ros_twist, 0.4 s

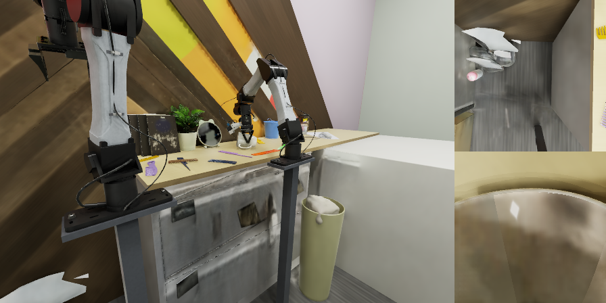R 352 -398 42, -7 -4 -100, 75 -66 -2, 91. L 273 358 309, 44 0 -90, 0 -100 0, 92. Camera -448 375 230, 77 -60 -22, -62 -79 -1

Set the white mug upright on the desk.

right_twist: {linear: {x: 0.000, y: 0.000, z: 0.000}, angular: {x: 0.00, y: 0.00, z: 0.00}}
right_gripper: {position: 0.092}
left_twist: {linear: {x: 0.000, y: 0.000, z: 0.000}, angular: {x: 0.00, y: 0.00, z: 0.00}}
left_gripper: {position: 0.092}
